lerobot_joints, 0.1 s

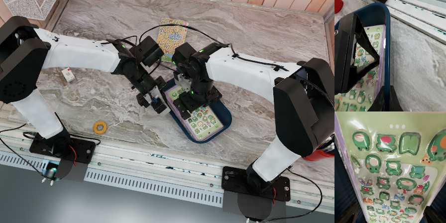R joints 47 97 64 -59 -2 3, 190 -92 52, -4 0 -100, 70 -72 -3, 91. L joints -42 96 53 -27 41 94, 172 -2 61, -27 -66 -71, -65 66 -37, 8. Camera -145 -60 725, 42 8 -91, 18 -98 0
{"right_j1.pos": 47.2, "right_j2.pos": 96.9, "right_j3.pos": 64.2, "right_j4.pos": -58.6, "right_j5.pos": -1.7, "right_j6.pos": 3.1, "right_grip.pos": 100, "left_j1.pos": -42.3, "left_j2.pos": 96.1, "left_j3.pos": 52.7, "left_j4.pos": -27.1, "left_j5.pos": 41.4, "left_j6.pos": 93.9, "left_grip.pos": 8}

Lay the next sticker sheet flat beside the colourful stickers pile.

{"right_j1.pos": 50.4, "right_j2.pos": 97.5, "right_j3.pos": 64.1, "right_j4.pos": -58.1, "right_j5.pos": 1.8, "right_j6.pos": 6.2, "right_grip.pos": 100, "left_j1.pos": -41.8, "left_j2.pos": 96.5, "left_j3.pos": 52.3, "left_j4.pos": -24.9, "left_j5.pos": 38.5, "left_j6.pos": 92.2, "left_grip.pos": 0}
